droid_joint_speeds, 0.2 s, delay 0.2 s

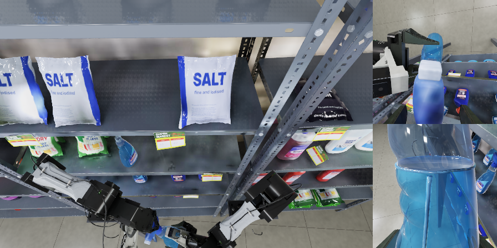R joints 125 93 31 21 43 32, -106 43 433, 24 84 -49, 96 -29 -2, 72. L joints -114 57 60 -68 -1 76, -84 108 566, -15 -40 -90, 13 90 -42, 56. Camera -192 -24 1358, 55 0 -83, -2 -100 -1

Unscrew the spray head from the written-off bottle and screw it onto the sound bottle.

[0.00, 0.00, 0.00, 0.00, 0.00, 0.00, 0.65, 0.00, 0.03, -0.07, 0.10, 0.00, 0.00, 0.39]
